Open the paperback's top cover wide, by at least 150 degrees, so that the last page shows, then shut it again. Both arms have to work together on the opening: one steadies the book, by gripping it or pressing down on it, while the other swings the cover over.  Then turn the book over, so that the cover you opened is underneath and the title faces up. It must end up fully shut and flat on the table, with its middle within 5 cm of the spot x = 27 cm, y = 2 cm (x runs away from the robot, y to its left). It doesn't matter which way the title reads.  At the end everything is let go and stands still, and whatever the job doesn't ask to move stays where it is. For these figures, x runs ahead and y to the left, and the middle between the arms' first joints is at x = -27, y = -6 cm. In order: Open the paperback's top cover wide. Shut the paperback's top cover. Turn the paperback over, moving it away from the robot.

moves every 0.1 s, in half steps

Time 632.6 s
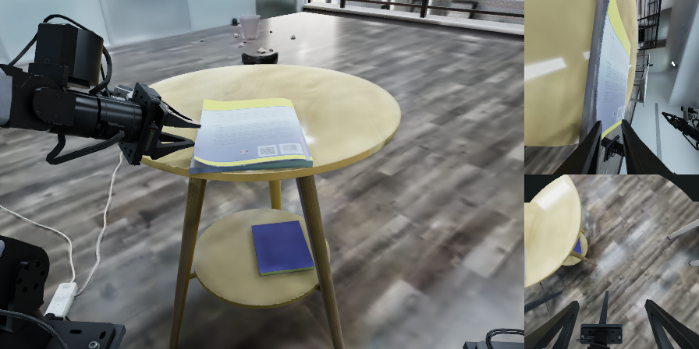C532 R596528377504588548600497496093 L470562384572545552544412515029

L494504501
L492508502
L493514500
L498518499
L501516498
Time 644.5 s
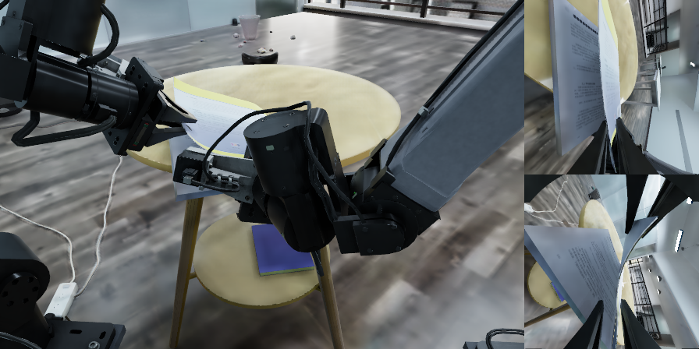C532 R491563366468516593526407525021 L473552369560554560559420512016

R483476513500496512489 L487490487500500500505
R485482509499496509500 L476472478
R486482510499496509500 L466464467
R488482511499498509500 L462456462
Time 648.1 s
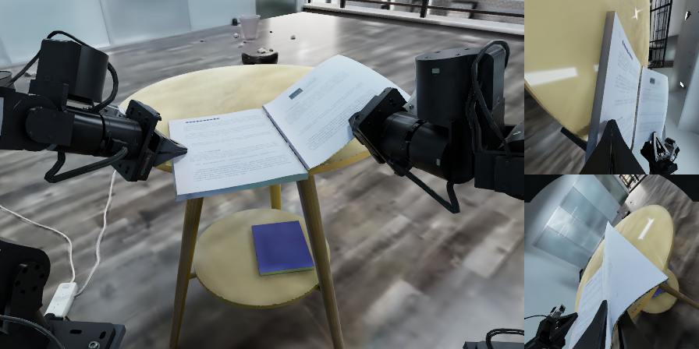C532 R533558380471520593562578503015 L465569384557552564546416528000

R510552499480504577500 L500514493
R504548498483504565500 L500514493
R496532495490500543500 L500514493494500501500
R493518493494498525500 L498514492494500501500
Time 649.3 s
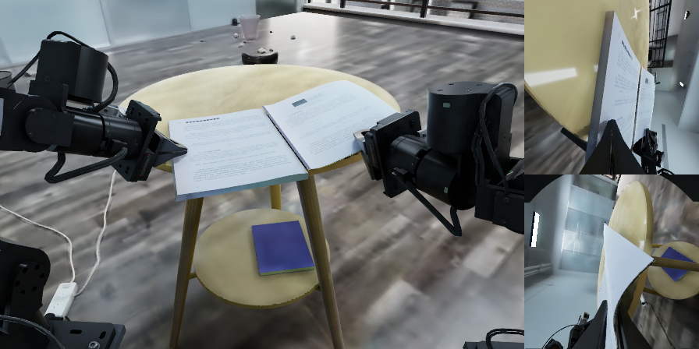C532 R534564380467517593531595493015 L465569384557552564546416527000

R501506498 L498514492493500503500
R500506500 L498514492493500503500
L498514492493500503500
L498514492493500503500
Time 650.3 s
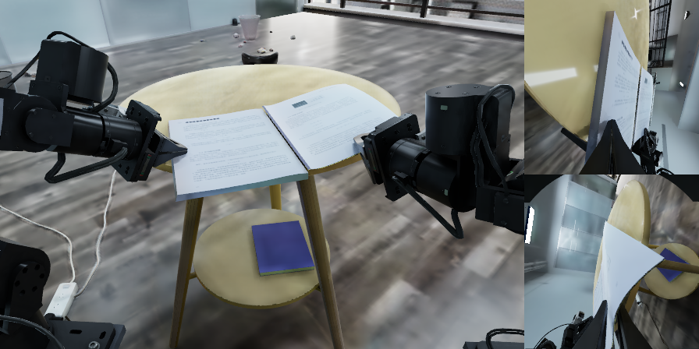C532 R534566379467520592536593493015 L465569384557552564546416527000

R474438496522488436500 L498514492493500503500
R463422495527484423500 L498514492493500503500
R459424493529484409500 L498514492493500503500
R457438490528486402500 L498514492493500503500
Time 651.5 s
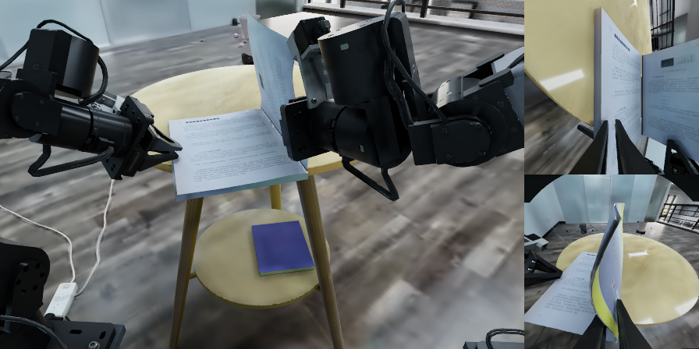C532 R505551372463526589590486541015 L462568380556558559562423516014

R444498491547486407500 L431406490548538556511
R445498494548488412500 L427382496561546557516
R447498495550488416500 L430360503573554557511
R450500497552488417500 L429354507577558558516
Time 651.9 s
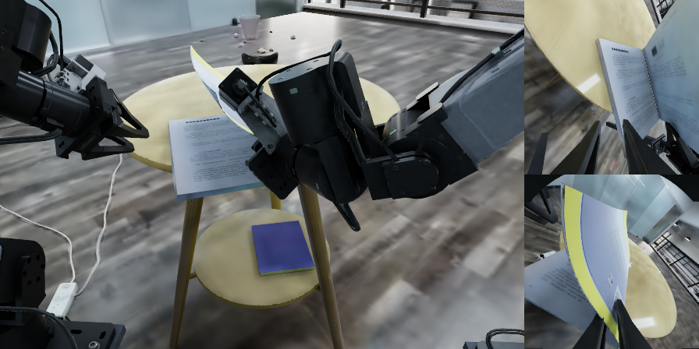C532 R497558369464526590570444544015 L451561377551565557580439498032

R454502497553490420500 L432362507578562561510
R459504498551490426500 L437374506574560558513
R463506498548490431500 L442388506568558557508
R472498499542492444500 L449400506562552551510
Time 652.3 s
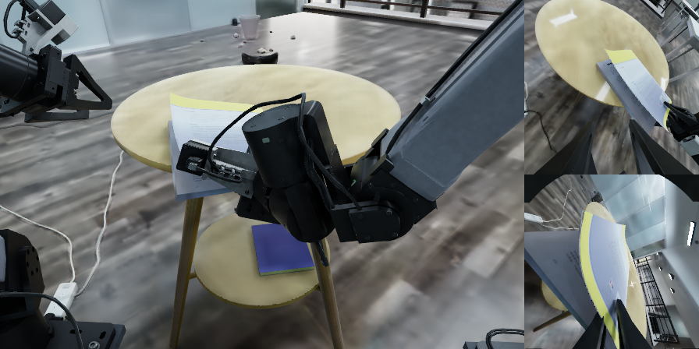C532 R490566368465520591530410532015 L438547376550563560587468462051

R479496499537494452500 L455404507560546547506
R493496484526498467500 L474420507550534534500
R504498467517500477500 L487434509542524524500
R512500451510500485500 L495444511533514516500
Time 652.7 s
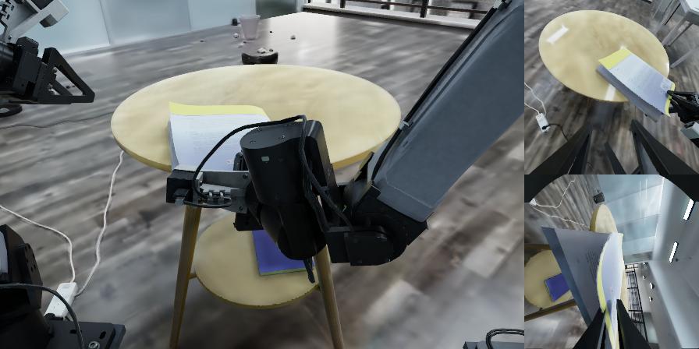C532 R488566365464515592513403521015 L435544375553562558581482445055

R517498447508502491500 L492444516530506512500
R521496447507504493500 L487442520529500511500
R527496446505506492500 L486442522527498510500
R523502463511506486516 L488448519525498509500
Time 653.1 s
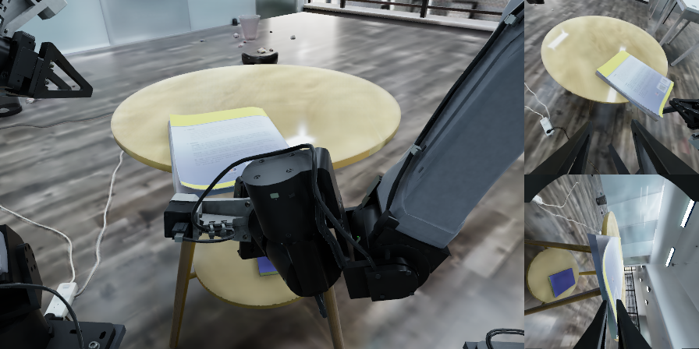C532 R488568356462515591508402519014 L435541375553561559581486442055

R521504482518506483516 L490462515519498507500
R518510497525506478525 L493478512513498506500
R511520497528504475517 L494488510510498504500
R507512497521504482509 L496494507
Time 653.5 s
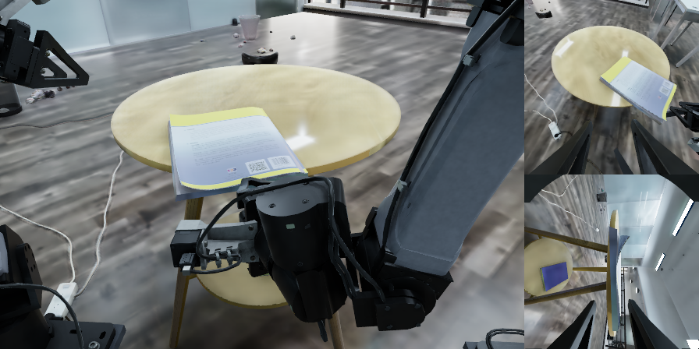C532 R490573354463510593495401509046 L434537377551557564581493442055

R505492496514504492500 L498498503
R506480499509504501500
R506486499504504500500
R507494497 L501504498
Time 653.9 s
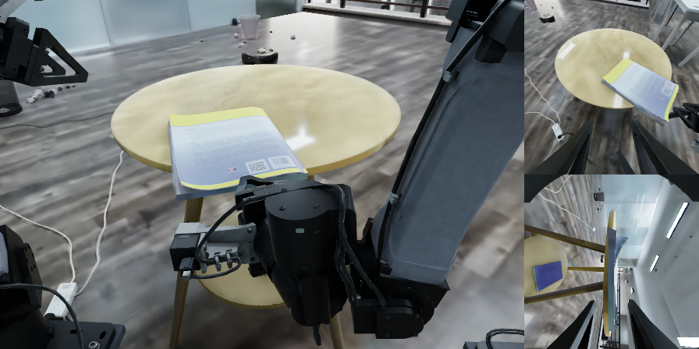C532 R490571354464506593495400505046 L434536377550556565581495442055

R507498497 L501506498
R507498497 L501506498
R504498498 L501506498
L501506498
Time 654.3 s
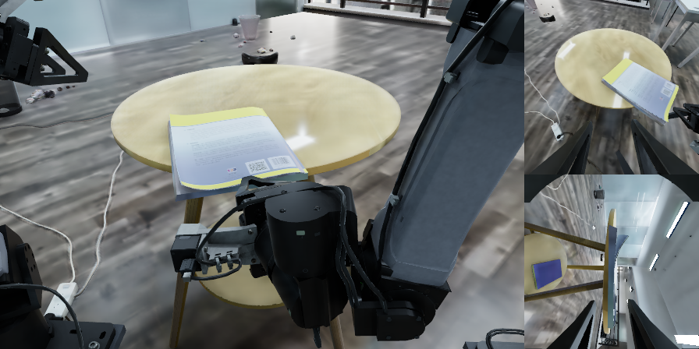C532 R490571354465506593494400504046 L434536377550556565581494442055

L501506498
L501504498
L501504498
L501504498
R493500526 L500504500
R486502553 L498504499
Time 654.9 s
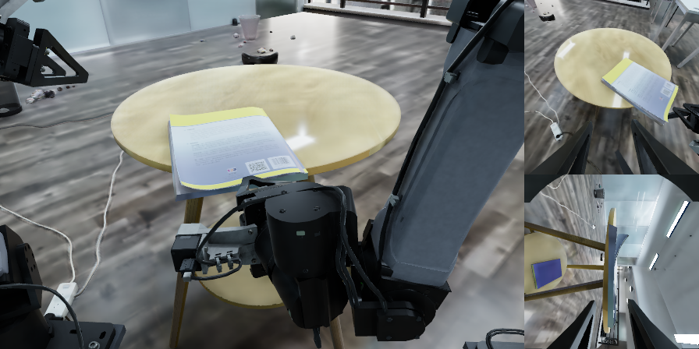C532 R491571355466506594494400504046 L434536377550557565582494442055

R478502573500500500493
R469502582501498503493
R462502564501494503494
R463504543500490500500
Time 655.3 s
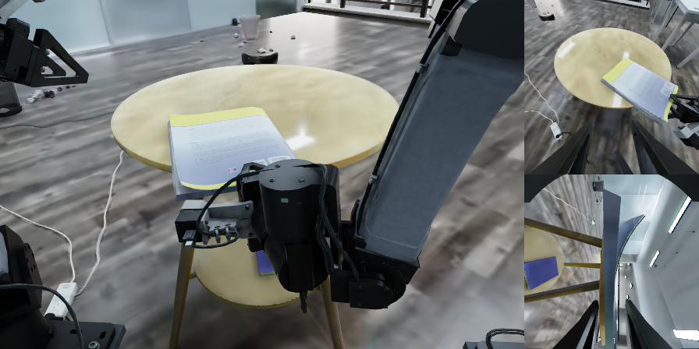C532 R490571366469506595494400505039 L434536377550557565582494442055

R470500526500490500493
R473500516500492500494
R478504512500494500500
R481504512
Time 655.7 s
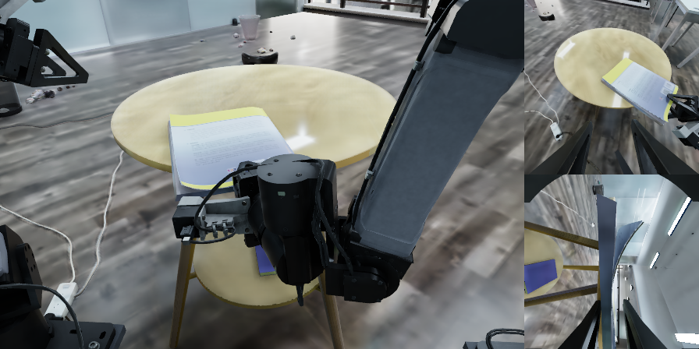C532 R489571367467506594494400504033 L434536377550557565582494442055

R484504511
R484504511
R486504510500496500468
R491504506500498500468
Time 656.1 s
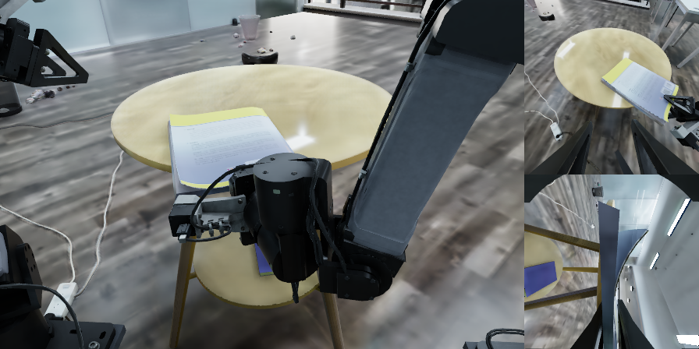C532 R487571368466505594496400504017 L434536377550557565582494442055

R496502502500498500484
R497508501499498494485
R497508501499498494485
R497508501
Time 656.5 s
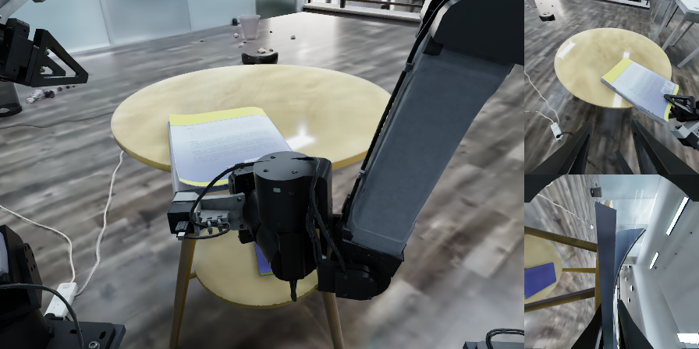C532 R487570368466505594497400504017 L434536377550557565582494442055

R497508501
R498508499
R498508499
R498488499504500498490
R498468499510500499490
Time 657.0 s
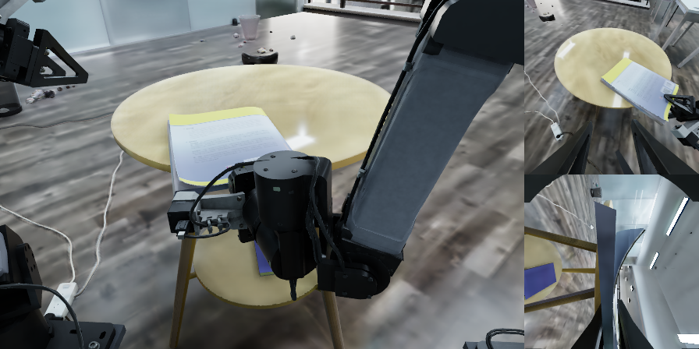C532 R487570368466505594497400504017 L434536377550557565581494442055

R498428499516500501490
R501388498520500506490
R501356498514500523490
R503326499507498545490
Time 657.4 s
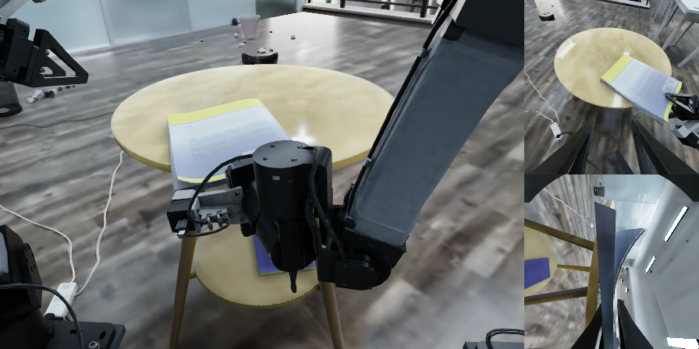C532 R486567369465506593487401501017 L434536377550557565581494442055

R503316507497498576490
R506314513489500604490
R514310527480502629490
R522308537475506645490
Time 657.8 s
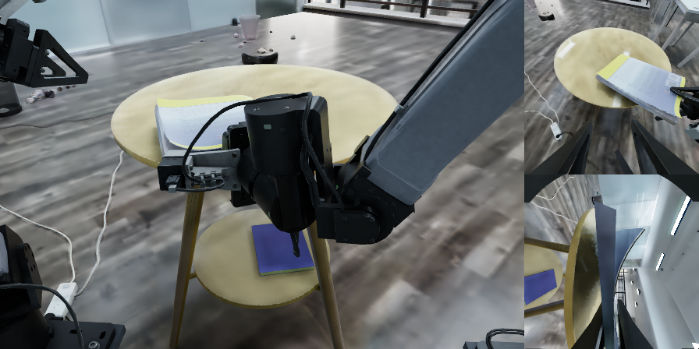C532 R485557371461510592507401513017 L434536377550557565581494442055

R527308550474506654490
R529308556473508660490
R531312564473506663490
R531314567475506664490
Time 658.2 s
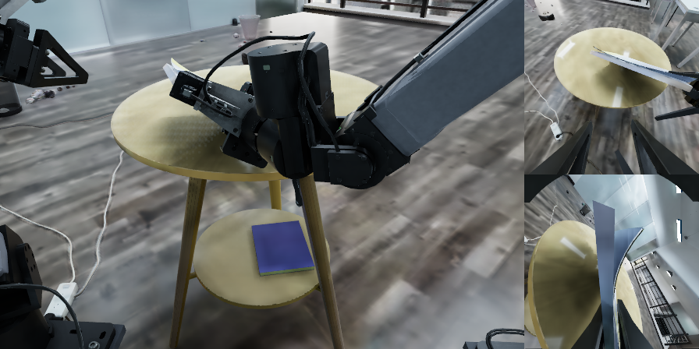C532 R487548382463511592552420530017 L434536377550557565581494442055

R532332570474504661490
R531346571474504658490
R529364570473502653490
R528380572472500650490
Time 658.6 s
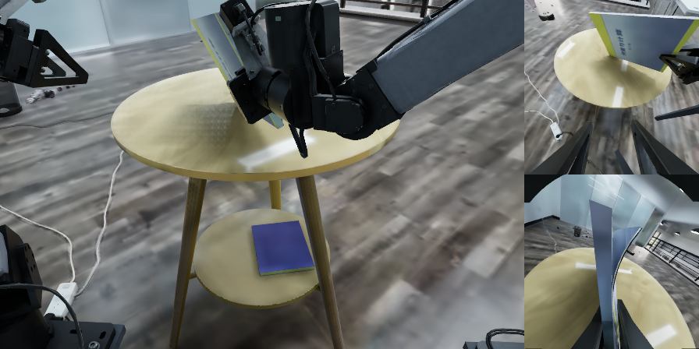C532 R492541396465510593587467536017 L434536377550557565581494442055

R524404571471500647490
R518424573472500643490
R509448572473500641490
R506468570472500638490
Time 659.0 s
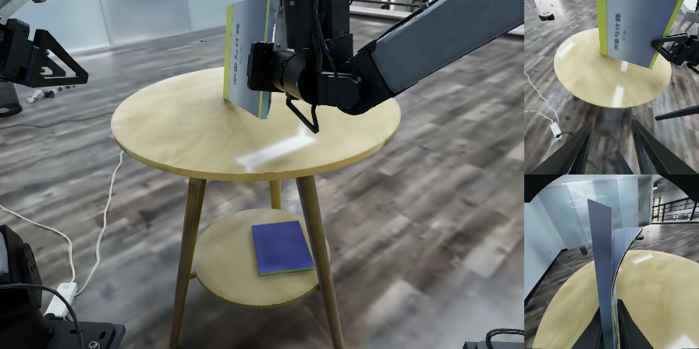C532 R498542409467511594592525530017 L434536377550557565581494442055

R503484563470500635490
R499494558469500632490
R495496549468500626490
R492498542467502624490
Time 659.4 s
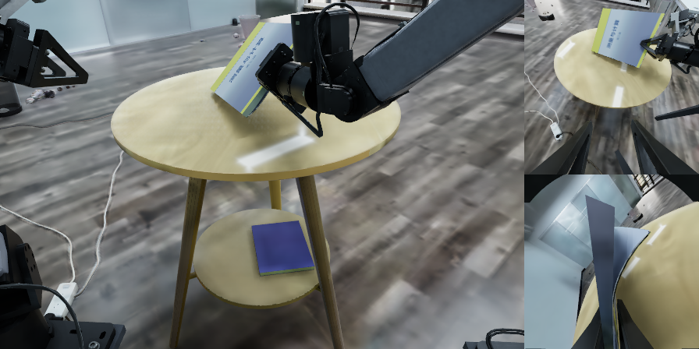C532 R501549419467513593570569515017 L434536377550557565581494442055

R490490531467502616490
R486484522469504610490
R485470512474504594490
R485458505479504582490
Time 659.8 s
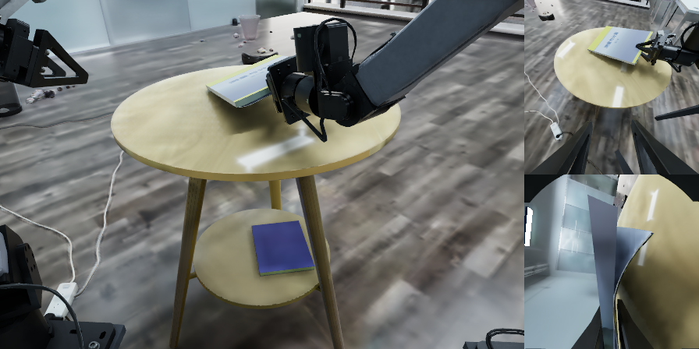C532 R503558424466520592528595490017 L434536377550557565581494442055

R483446501492502558490
R481440500502500542490
R479434499511498528490
R481432497515496521490
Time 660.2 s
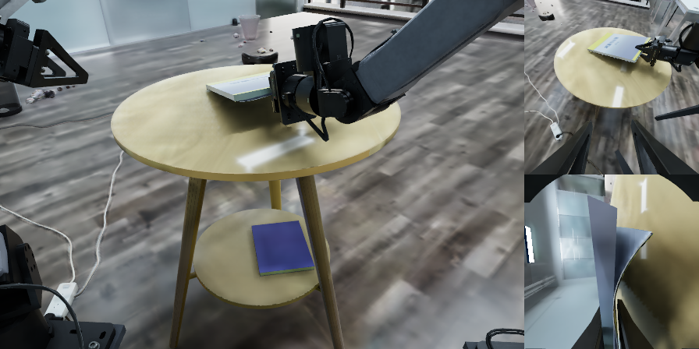C532 R503559424466523591514597481017 L434536377550557565581494442055

R481432500517496518490
R481430500518496516490
R482432498518496516490
R484434499519496514490
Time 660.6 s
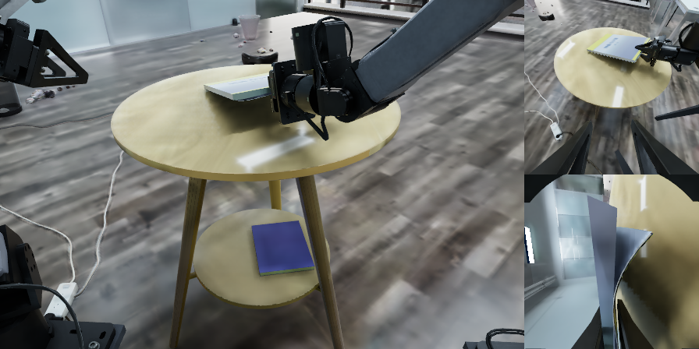C532 R502559424465524591513597480017 L434536377550557565581494442055

R487434499519498514490
R490436501519500514490
R493436503520502513490
R500436507520504513490
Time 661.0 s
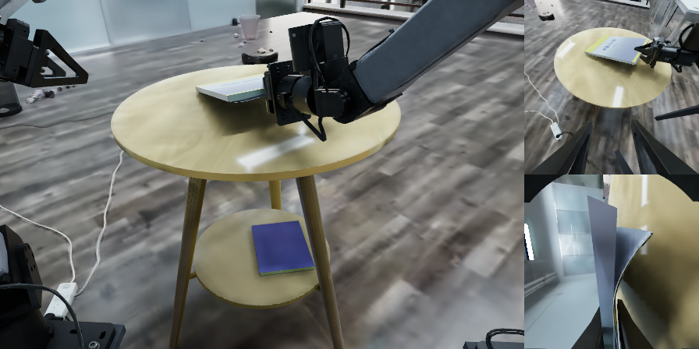C532 R499559423461524589514597480017 L434536377550557565581494442055

R507438511519506514490
R512440515518508513490
R512440515518508513490
R511444512518508513490
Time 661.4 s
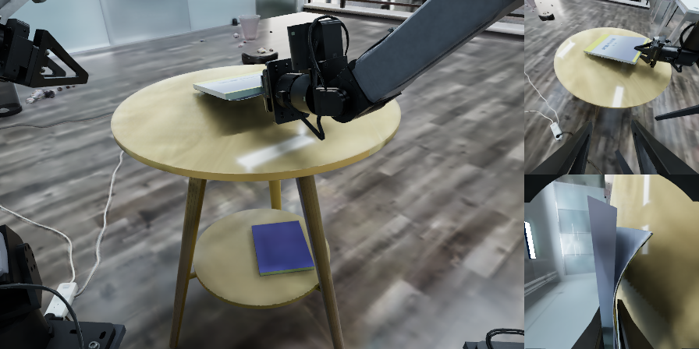C532 R499558423461521590513598482017 L434536377550557565581494442055

R511450509516506512490
R510460506512506510490
R507472504507504507490
R504482500
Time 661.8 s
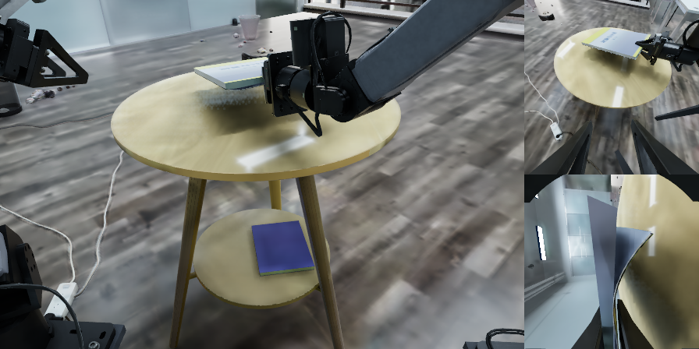C532 R499554424463516591509599487017 L434536377550557565581494442055

R503486499
R501486498
R501486498
R501488498
R501490498
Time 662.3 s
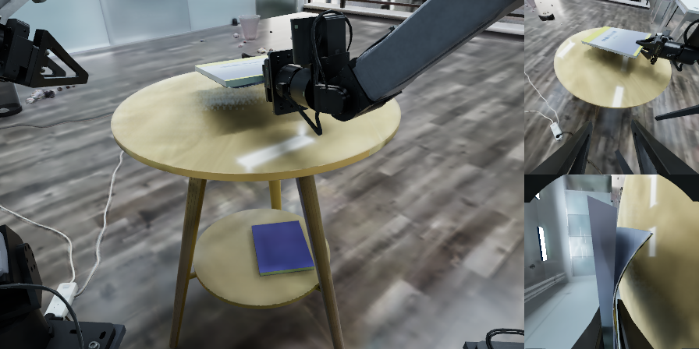C532 R500553424463515592508599487017 L434536377550557565581494442055

R500494500
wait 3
R497514501496498500490
R498528499490498496490
R500540500487498494490
R498554499481498493490
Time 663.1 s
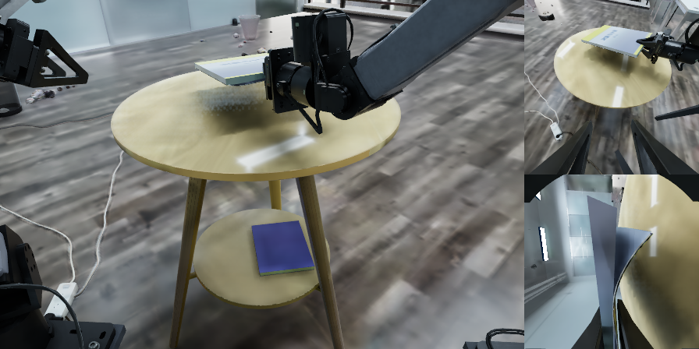C532 R500552424463515592508599487017 L434536377550557565581494442055

R498564499478498491490
R498572499476498490490
R497568501474498488514
R496564502474498488508
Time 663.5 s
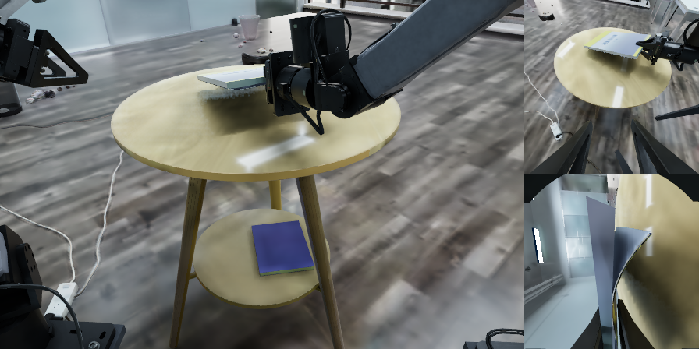C532 R500553424464517592508598484022 L434536377550557565581494442055

R495568504469498485520
R498600499457496478511
R500632493445496470521
R504656490437496465514
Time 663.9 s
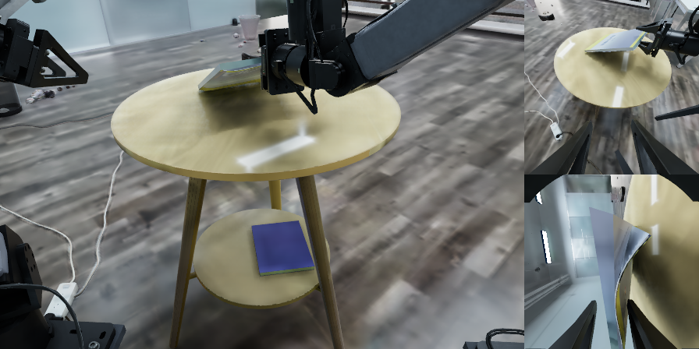C532 R498545427463515592504599485048 L434536377550557565581494442055

R507670488432496462512
R510680488428496460505
R512686484430496461500
R513692480433498460500
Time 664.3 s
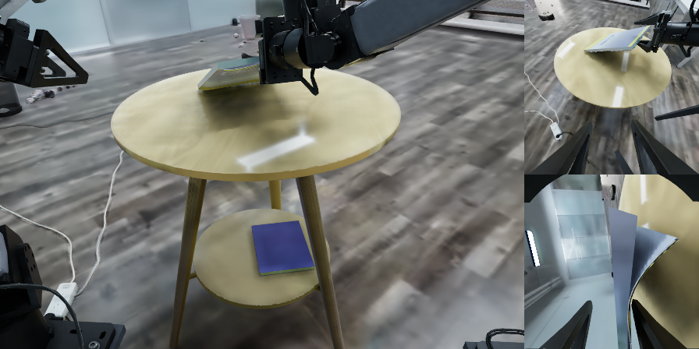C532 R497544429462525589507597476056 L434536377550557565581494442055

R514696478439498462500
R515696476442498464500
R514692478447498464500
R513686480450498466500
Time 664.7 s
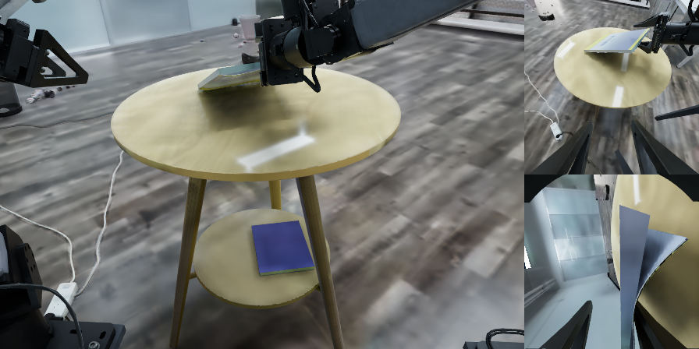C532 R497546428463531588509595471056 L434536377550557565581494442055

R513680480452498467500
R513670480455498470500
R516644479460500473500
R518612478467500477500
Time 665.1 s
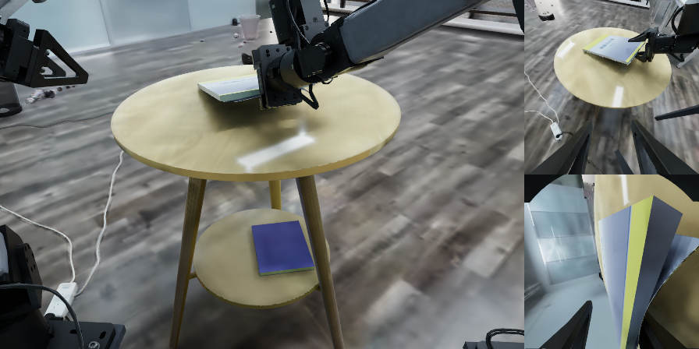C532 R496558428464540584515591462056 L434536377550557565581494442055

R520580479474500481500
R517556480481500486500
R514542481486500489500
R509534482489500491500
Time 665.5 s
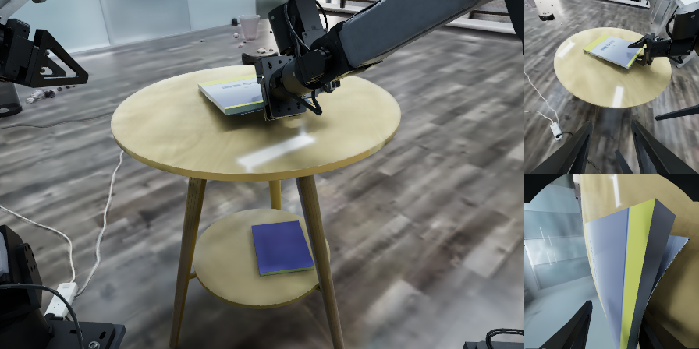C532 R498566427467549581519587455056 L434536377550557565581494442055

R505526484491500492500
R502516489494500494500
R499504494
R500502496
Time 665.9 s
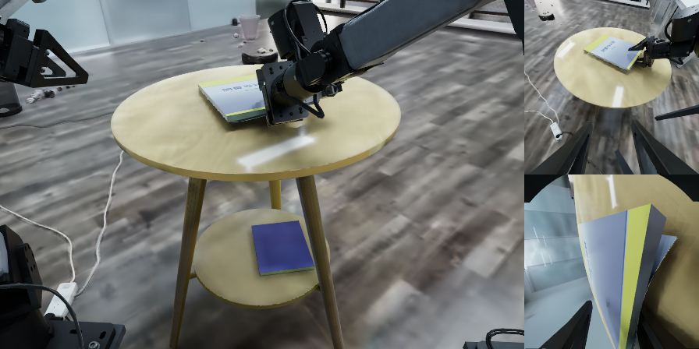C532 R499568426468552579521586453056 L434536377550557565581494442055

hold
hold
hold
R503502499
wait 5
R509502486
R512500474
R517500461
R520500453
R516498449
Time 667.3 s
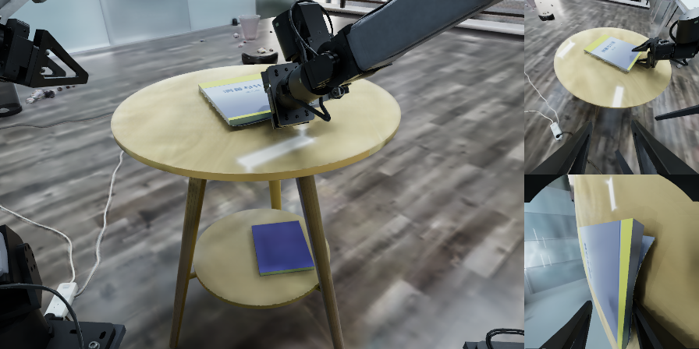C532 R502568422470552580521585452056 L434536377550557565581494442055

R512498451
R510488450500492496505
R510480450502488489505
R513458437505480477512
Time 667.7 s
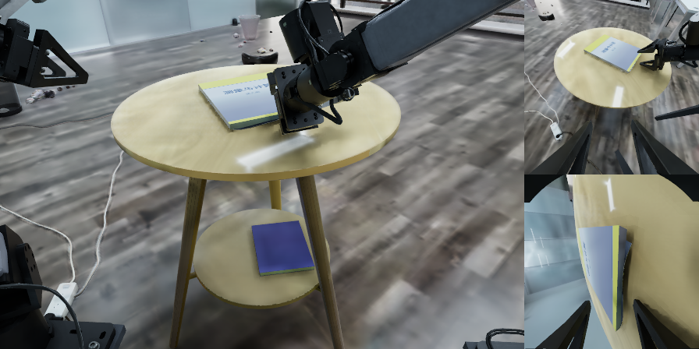C532 R505567415470554579524584451063 L434536377550557565581494442055

R518440426507472467509
R520420423510468461514
R522414424510466457510
R522420427509466451515
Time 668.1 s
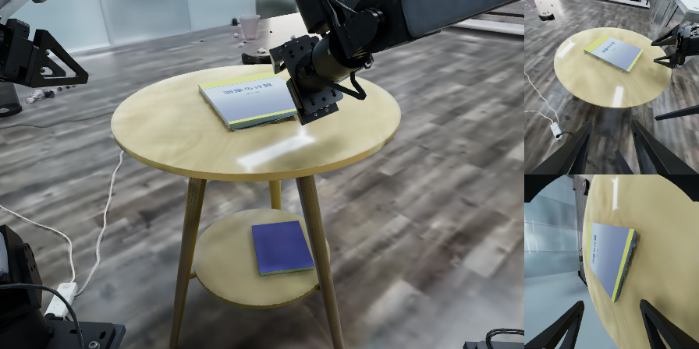C532 R509555405470556577543580459081 L434536377550557565581494442055

R520422430506466449510
R513422445508468458510
R513428456508472465505
R509454470506480475500
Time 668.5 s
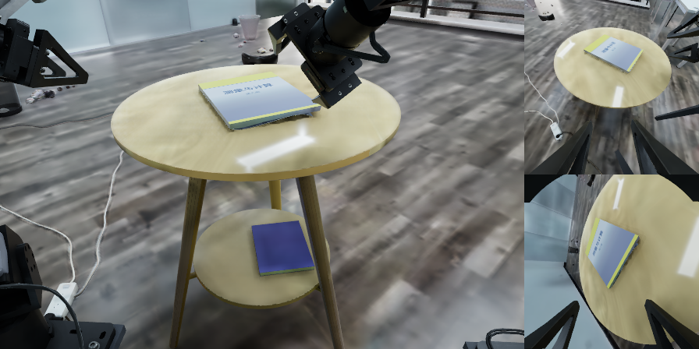C532 R512545398471560575562571467092 L434536377550557565581494442055

R502474482503486483500
R496482488503490492500
R493478493506492499500
R488474497506492501500
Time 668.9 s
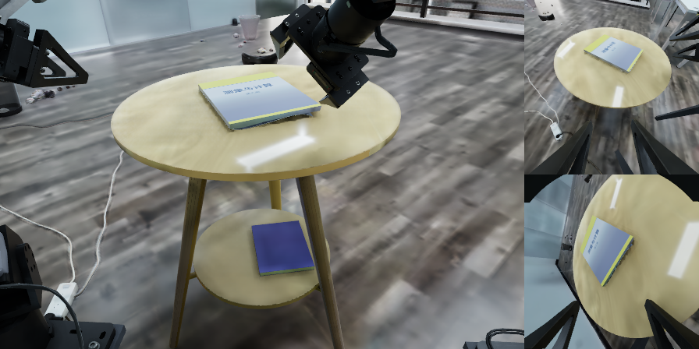C532 R513546396474563573567566467092 L434536377550557565581494442055

R487470499508492503500
R488472500508494503500
R491478499505496503500
R496486500505498503500
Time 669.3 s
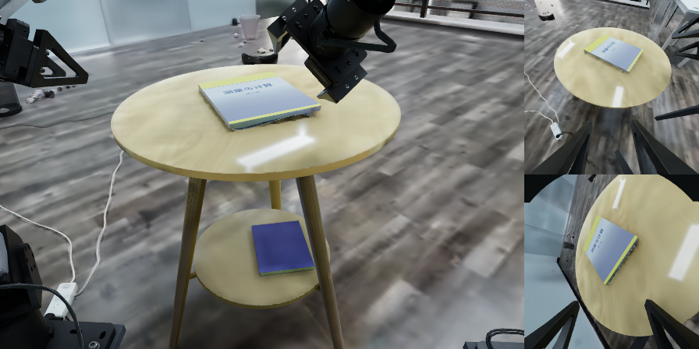C532 R512543396472562573568567470092 L434536377550557565581494442055

R497490501
R497494501
R496496502
R496500502
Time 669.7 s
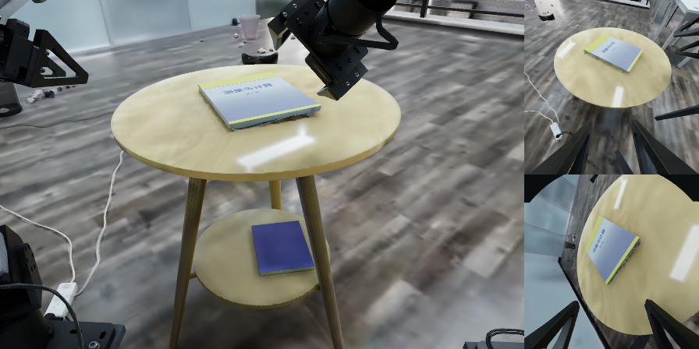C532 R512542395471561574568567471092 L434536377550557565581494442055

R498500503
hold
hold
R500504500
